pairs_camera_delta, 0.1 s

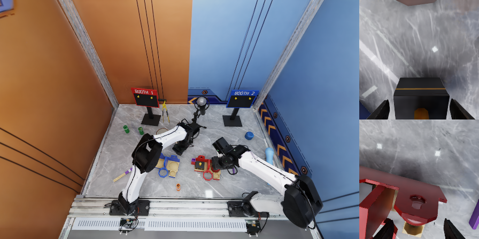R 222 260 841, -8 46 88, 99 -5 11, 60. L 11 191 952, -10 55 83, 63 -62 48, 72. Camera 892, -1 -63 -78

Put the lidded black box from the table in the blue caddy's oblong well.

R: position x=+0 y=+0 z=+0 rotation rx=+0.0 ry=+0.0 rz=-0.1 grip=-1 | L: rotation rx=+0.0 ry=+0.0 rz=+0.0 grip=-6
